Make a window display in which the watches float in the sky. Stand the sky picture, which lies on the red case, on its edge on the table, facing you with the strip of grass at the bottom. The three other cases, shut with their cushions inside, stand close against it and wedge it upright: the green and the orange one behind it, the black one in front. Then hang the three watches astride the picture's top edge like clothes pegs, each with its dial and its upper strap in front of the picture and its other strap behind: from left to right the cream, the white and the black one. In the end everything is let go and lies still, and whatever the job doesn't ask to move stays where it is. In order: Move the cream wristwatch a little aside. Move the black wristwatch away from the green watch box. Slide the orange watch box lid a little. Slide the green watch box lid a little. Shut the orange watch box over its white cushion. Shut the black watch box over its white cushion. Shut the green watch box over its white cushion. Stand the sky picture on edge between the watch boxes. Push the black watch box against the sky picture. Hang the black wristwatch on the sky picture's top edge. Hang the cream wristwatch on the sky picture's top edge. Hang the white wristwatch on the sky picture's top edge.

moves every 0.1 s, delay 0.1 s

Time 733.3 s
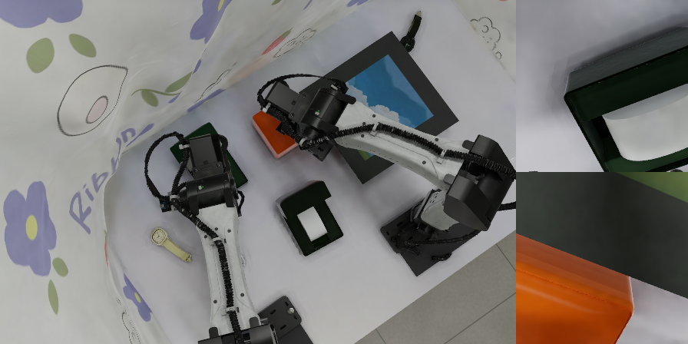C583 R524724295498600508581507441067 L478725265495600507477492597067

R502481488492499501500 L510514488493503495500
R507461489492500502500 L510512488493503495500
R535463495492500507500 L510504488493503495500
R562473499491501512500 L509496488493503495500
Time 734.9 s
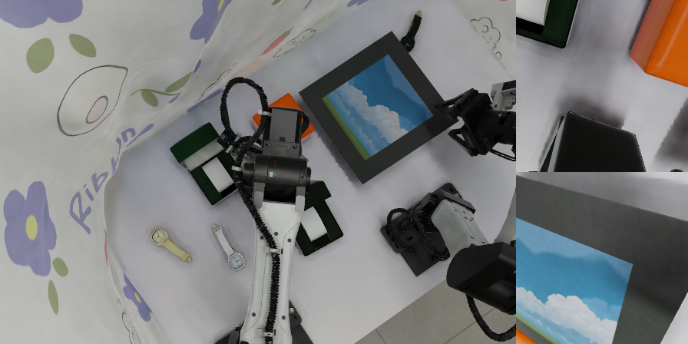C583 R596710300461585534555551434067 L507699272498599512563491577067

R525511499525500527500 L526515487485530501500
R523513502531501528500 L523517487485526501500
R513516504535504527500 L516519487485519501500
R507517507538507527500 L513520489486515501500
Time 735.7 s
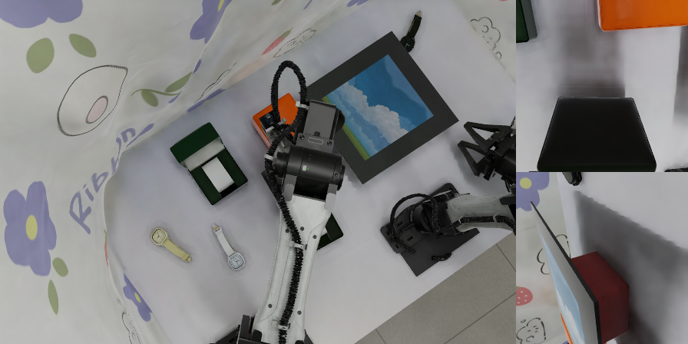C583 R610724296440542568518590461067 L516696271499599510586496550067

R496496510520516510500 L504522490487504500500
R498495509516514509500 L504522490487503500500
R500493508511512508500 L504519492489503500500
R501493507508511509500 L503513493492502500500
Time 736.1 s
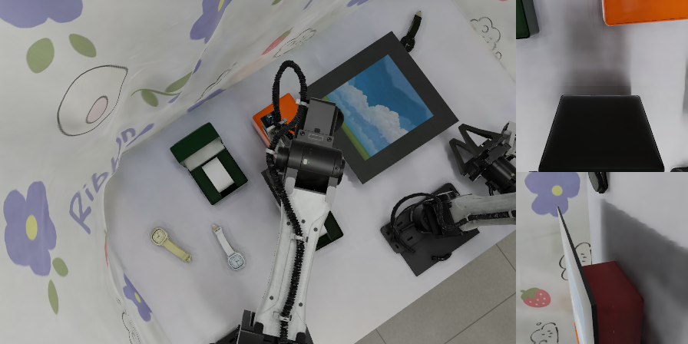C583 R607726297443528577512596474067 L516699271498600504587499549067

R501493507506510509500 L502506494496501500500
R500493506505510510500 L501503495
R499493505505509510500 L500502497
R499493505504509510500 L499502498
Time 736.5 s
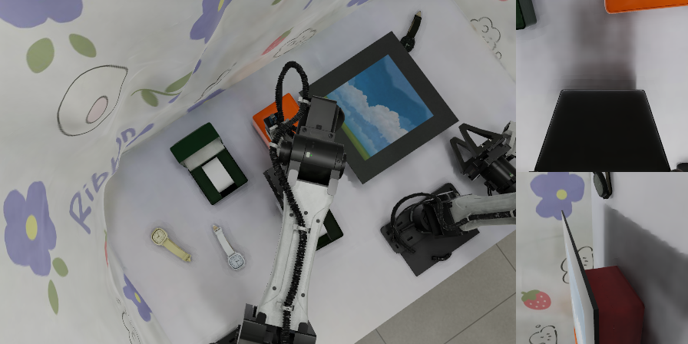C583 R608726298444527579513596476067 L517701269499600500588501547067

R501494505504508509500
R502494505503507507500
R503495504503505505500
R502496503502503503500
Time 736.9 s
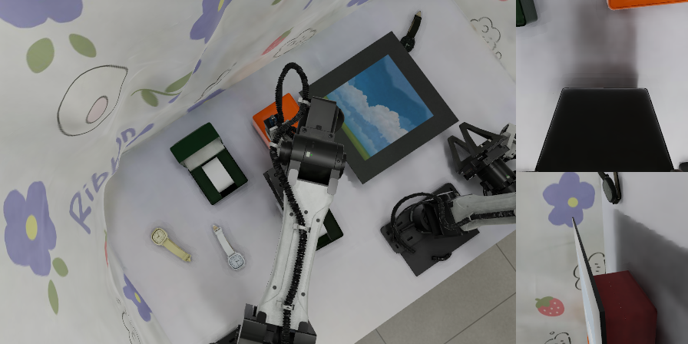C583 R607725298447521582505598478067 L517702269499600499588502547067

R501497501
hold
hold
hold
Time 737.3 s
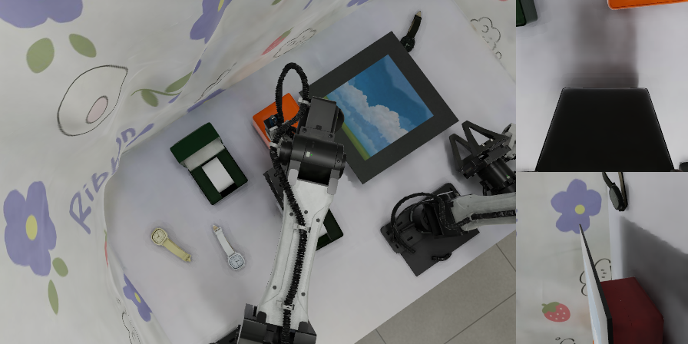C583 R608725299449519584503598480067 L517702269499600499588502547067

hold
hold
hold
hold
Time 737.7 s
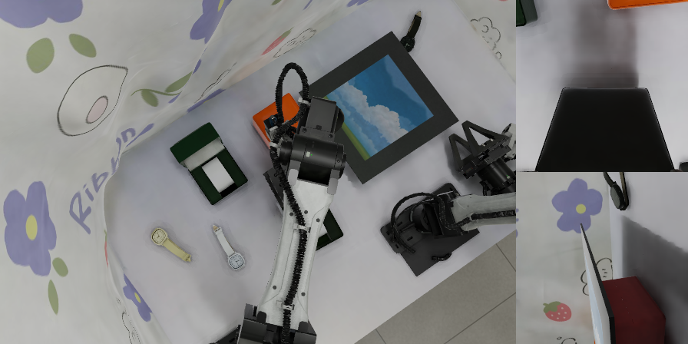C583 R608724299449518584503598480067 L517702269499600499588502547067

hold
hold
R493501502499495499495 L502515498
R486501505499491499495 L504531496
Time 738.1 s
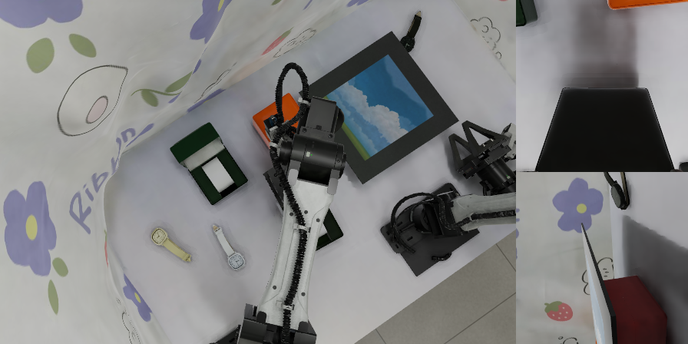C583 R608724299449518584502598480066 L517703268498600497588503547067

R473502510499484499490 L513525483503500500500
R464502514499479499490 L523506477510500499500
R467502514500481498490 L529493471515499500500
R475501514502485497490 L529491467517498500500
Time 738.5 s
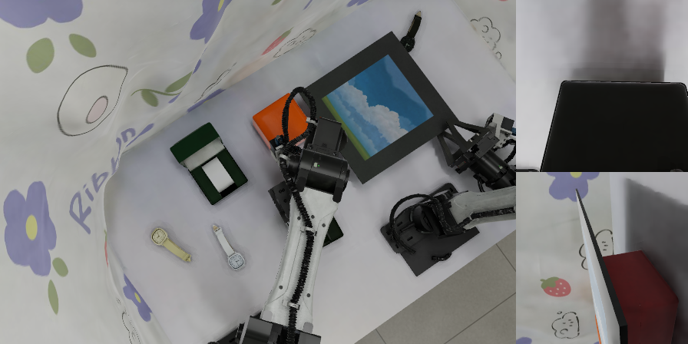C583 R596724301431519570503597477052 L522712257497600494589506544067

R487501513504491496492 L525505470516496502500
R493501512504494496500 L521516473515495503500
R500500510505498495500 L517523483514494503500
R503500509505500495500 L514525492514494502500
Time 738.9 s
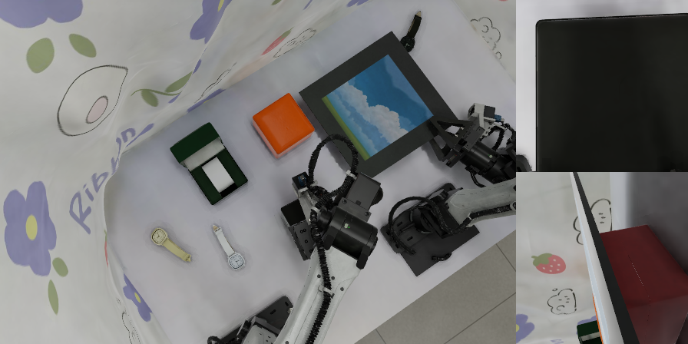C583 R591725302425519563504597477045 L528715243493600501590506543067

R505499508505500495500 L511524501514494501500
R505499508505500495500 L511524505514494500500
R504499508505500495500 L509519511513495499500
R504499507505500495500 L507517512511496498500
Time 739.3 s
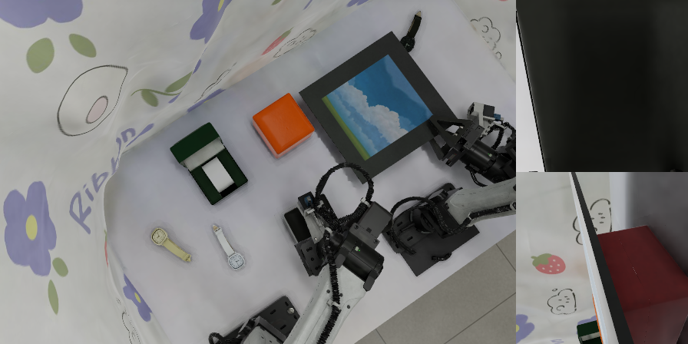C583 R591725303425519563504597477045 L530724237489599506589507545067

R504499506505500495500 L506518512507497499500
R503499505504500496500 L506518512505498500500
R502500503502500498500 L506516512504498500500
L506514512504498500500
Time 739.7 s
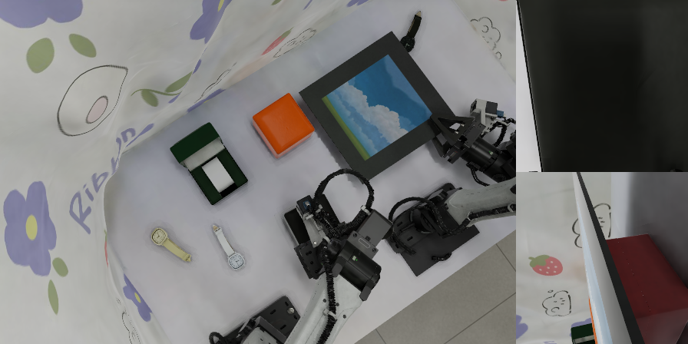C583 R592725304425519564508598480045 L530724237491599510589503546067

L507507511504498500500
L508500509504498500500
L503485513504493500500
L497469517505489499500
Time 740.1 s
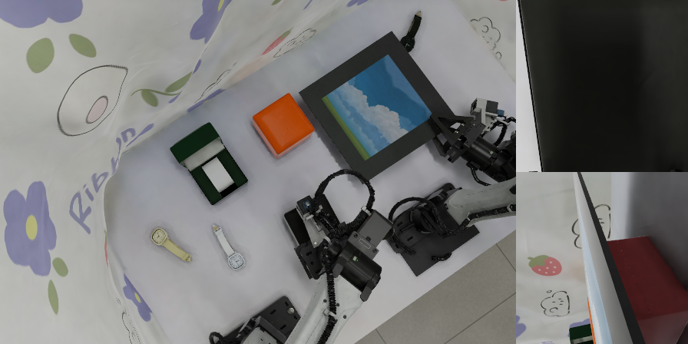C583 R592725305425519564509598481045 L531724237490599511588503547067

L480465533506477497500
L459467542506466497500
L443475546505459497500
L442479546504458497500
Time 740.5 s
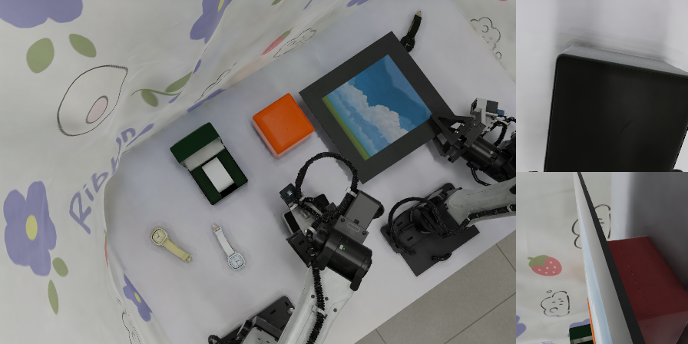C583 R592725305425519564509598481045 L521714249491598515570495571067

L443481547505459496500
L443481548506459495500
L442481547507459494500
L442481547507459493500
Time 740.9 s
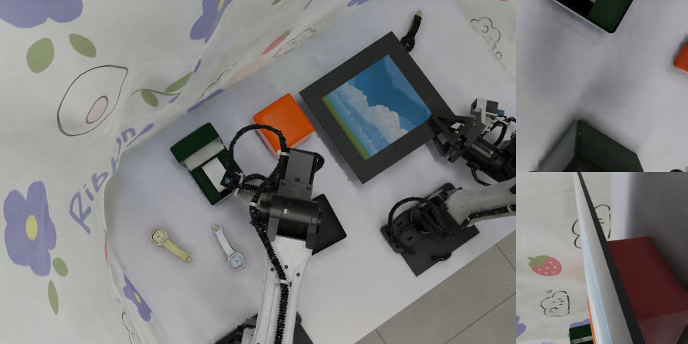C583 R592725305425519564509598481045 L504710262488598516537490592067

L441482547508459493500
L440482547509459492500
L439483545510459492500
L438483544510459491500
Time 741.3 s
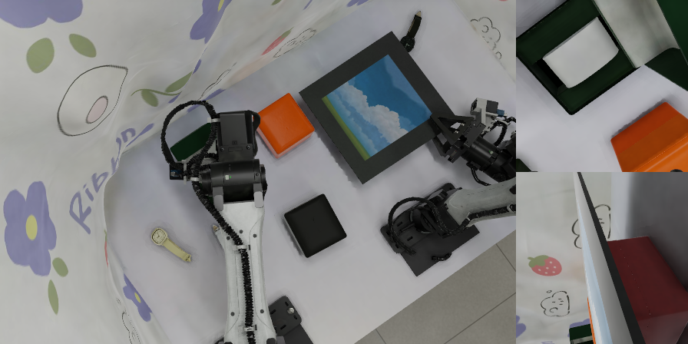C583 R592725305426519564509598481045 L483704277487597519494480598067

L448489536509466492500
L459495529507472493500
L478516518504482495500
L489532514502490497500
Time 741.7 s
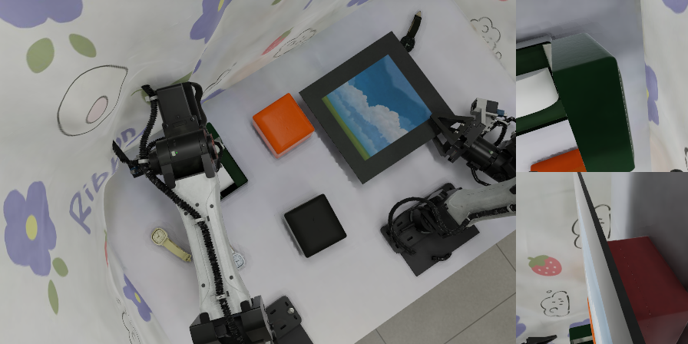C583 R592725305426519564509598481045 L466701288486596523461474588067

L494544512502495498500
L493547515504497500500
L491534519506497501500
L493526515505498501500
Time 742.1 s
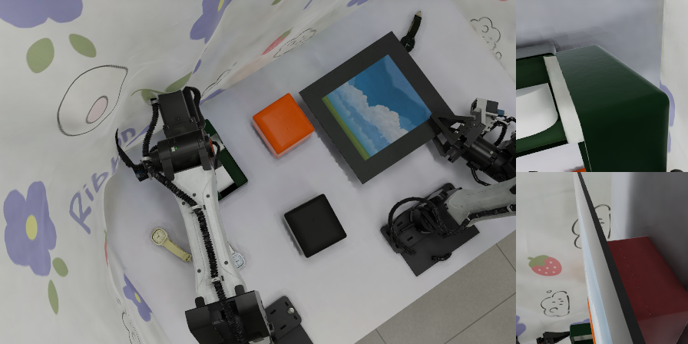C583 R592725305426519564509598481045 L464713290486596524455472585067

L498521506
L500518501
L501515497496499498500
L501515496495499498500
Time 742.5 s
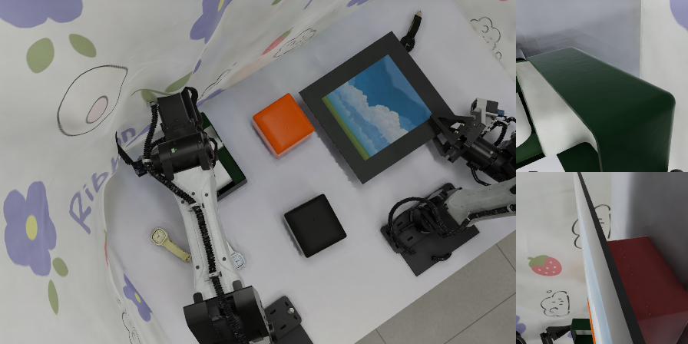C583 R592725305426519564509598481045 L463715293485595528455468584067

L501515496495499498500
L501515496495499498500
L501514496495499498500
L502514495495500498500
L502512493495500498500
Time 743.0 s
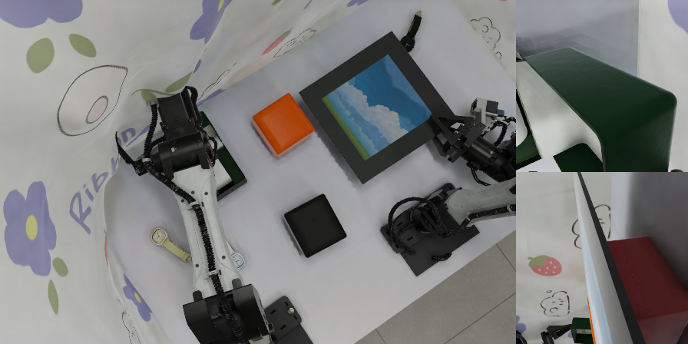C583 R592725305426519564509598481045 L462715294484595528454468583067

L503510491494500498500
L503509490494500498500
L504509490494500498500
L503508489494500498500
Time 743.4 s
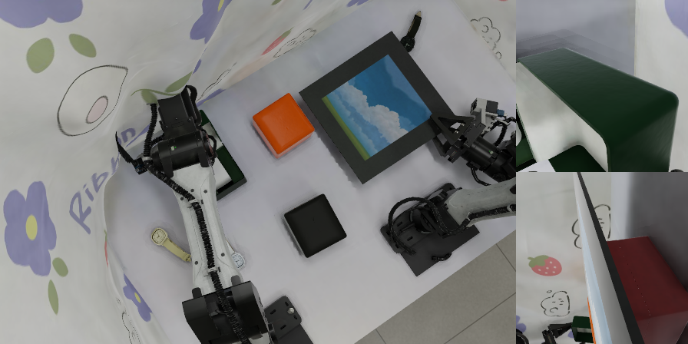C583 R592725305425519564509598481045 L462716295484594529454467583067

L503508489494500498500
L503508489494500498500
L504508489494501498500
L504508489494501498500
L507499484494501498516
L510491479494500498517
L509485481494500498509
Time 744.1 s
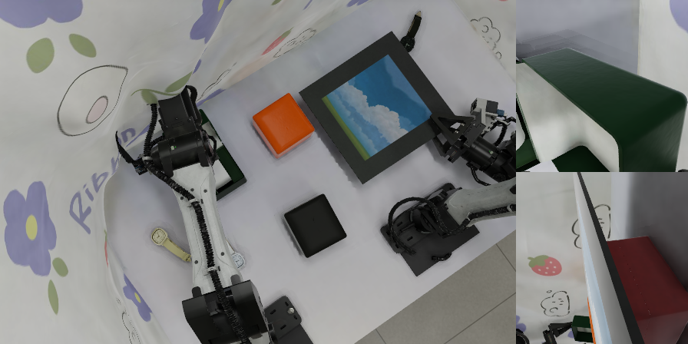C583 R592725305425519564509598481045 L462717294485595527454469583079

L506480485495500498500
L502482492494500497500
L496487502494501497500
L494500508496501498500
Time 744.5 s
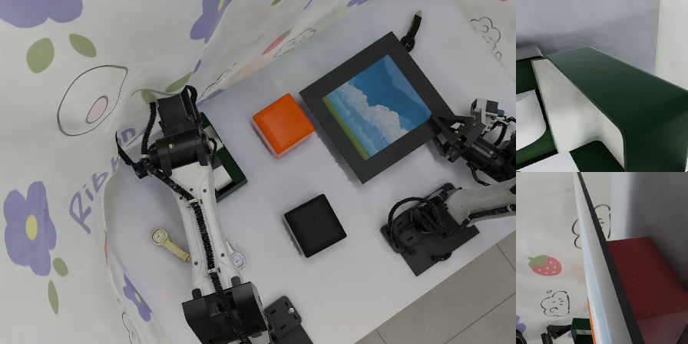C583 R592725305425519564509598481045 L463715291488597521453476585084

L496510508498501499500
L499510500
L502511496
L507509488
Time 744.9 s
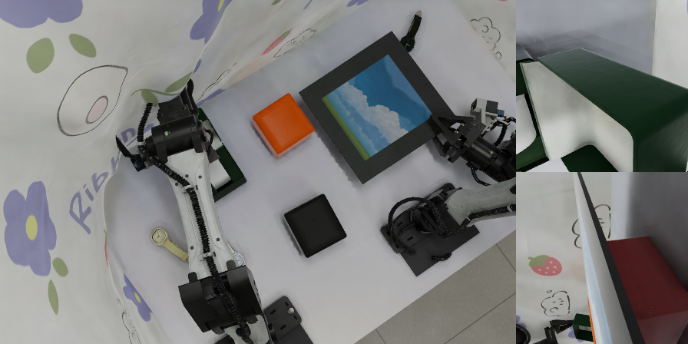C583 R592725305425519564509598481045 L462718294488597519452478585084

L511503481499503499500
L515487475501504500500
L517467475507505502500
L521457472509507503500
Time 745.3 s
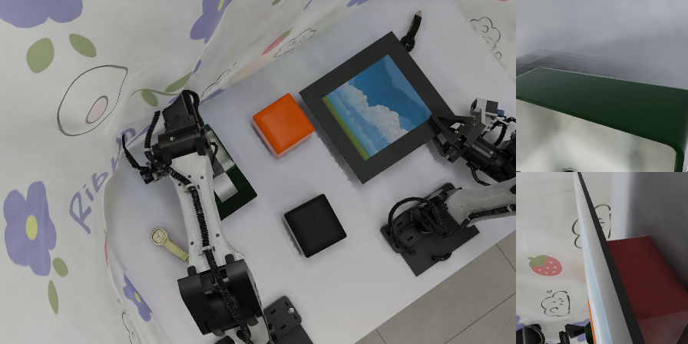C583 R592725305425519564509598481045 L465726285493599509452488587084

L524457469508508502500
L523467470504511501500
L521474470502514500500
L519481472500515499500
